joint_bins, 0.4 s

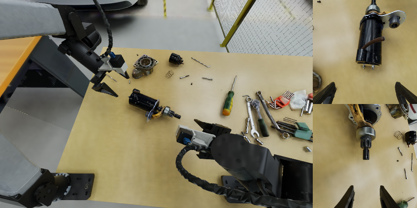R joints 62 54 19 -14 25 -25, 181 -125 79, 65 32 -69, 76 -33 56, 41. L joints -9 124 95 -75 41 103, 341 145 88, -28 -62 -74, -94 31 9, 93. Camera 100 2 450, 41 1 -91, 1 -100 -1

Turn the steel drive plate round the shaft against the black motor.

133 137 122 146 129 123 109 124 138 137 124 127 138 255
